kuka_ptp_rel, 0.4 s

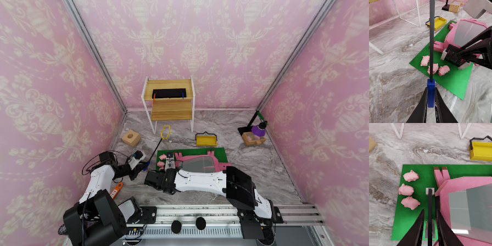R joints 78 129 102 -51 39 71, 203 135 80, 65 2 -76, 4 -100 1, 25. L joints 32 70 33 -49 54 83, 218 284 105, 47 -65 -59, -81 -59 1, 13. Camera -51 64 797, 63 0 -77, 0 -100 0

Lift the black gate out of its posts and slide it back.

R: PTP_REL {A1 1.25, A2 -1.56, A3 5.19, A4 -7.78, A5 0.18, A6 1.67}
R: GRIP(25.2)
L: GRIP(0.0)
